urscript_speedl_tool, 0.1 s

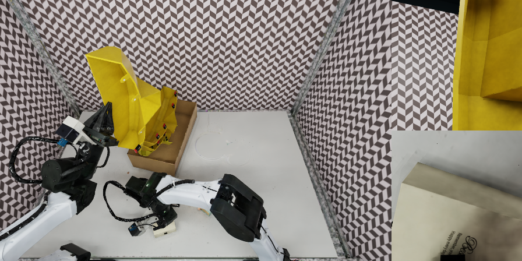R -117 820 279, -1 100 1, -61 -1 79, 28. L -225 399 414, 39 -65 65, 89 9 -45, 3. Camera 870, 0 77 64, 100 0 0

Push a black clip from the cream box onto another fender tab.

speedl(in_tool([0.002, 0.004, -0.005, 0.00, 0.00, 0.00]), a=5) # right
rq_move(181) # right
speedl(in_tool([0.000, 0.000, 0.000, 0.00, 0.00, 0.00]), a=5) # left
rq_move(255) # left
